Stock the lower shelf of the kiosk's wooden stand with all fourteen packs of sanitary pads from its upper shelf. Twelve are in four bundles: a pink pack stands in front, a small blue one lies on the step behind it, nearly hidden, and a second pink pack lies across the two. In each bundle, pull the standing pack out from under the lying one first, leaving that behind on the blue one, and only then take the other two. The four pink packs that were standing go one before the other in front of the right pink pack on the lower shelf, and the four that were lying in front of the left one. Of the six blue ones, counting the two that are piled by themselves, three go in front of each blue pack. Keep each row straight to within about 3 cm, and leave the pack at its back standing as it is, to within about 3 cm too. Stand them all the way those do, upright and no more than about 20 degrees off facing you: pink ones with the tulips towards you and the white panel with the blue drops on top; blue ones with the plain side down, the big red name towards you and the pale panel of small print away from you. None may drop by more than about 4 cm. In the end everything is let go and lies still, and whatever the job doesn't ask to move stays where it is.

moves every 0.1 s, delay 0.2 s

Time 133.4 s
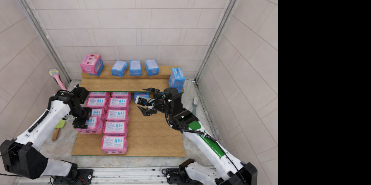C551 R504637352425531559472566430093 L427674334507600505492506400069

L492530494494496504490
L491526492493497504490
L491524489493497504490
L491521487492497504490
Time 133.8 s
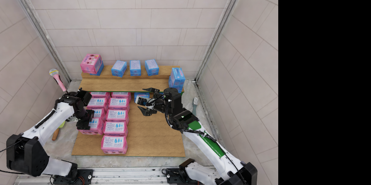C551 R504637352425531559472566430093 L427684337507600506492506400069

L491520486492497504490
L491518486491497505490
L491518485491497505490
L491518485491497505490
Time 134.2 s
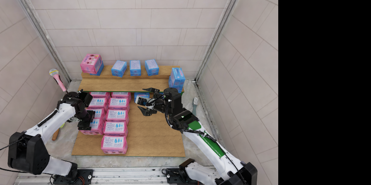C551 R504637352425531559472566430093 L427688338507600506493507400069

L491518484492497504490
L491515483492497504490
L491512483492497504490
L491510483491497504490
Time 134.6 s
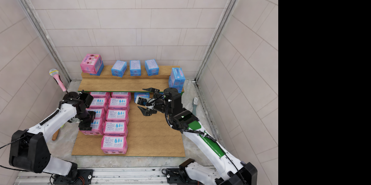C551 R504637352425531559472566430093 L427690339507600506493507400069

L491510483491497504490
L491509483491497504490
L491509482491497504490
L492508484492498504490
L493507485493498504490
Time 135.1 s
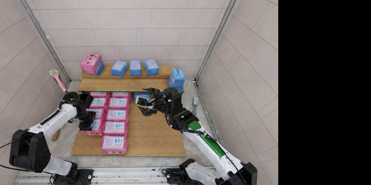C551 R504637352425531559472566430093 L427691339506600506493506400069

L494506486493498503490
L496504487494499502490
L497503489495500501490
L499502492496500500490
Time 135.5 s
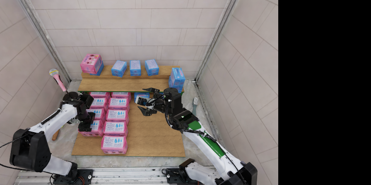C551 R504637352425531559472566430093 L426693337504600503495504400069

L500501495
L501501498
L501501498
L501501498
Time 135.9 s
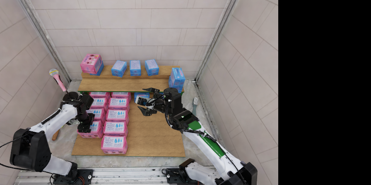C551 R504637352425531559472566430093 L425693335502600501495501400069

L501501498
L501501498
L501500498
L501500498
L501500498
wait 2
L500500498499500500514
L500500498499500500513
L500500498500500500511
L501498506504500500500
L502496509506500500500
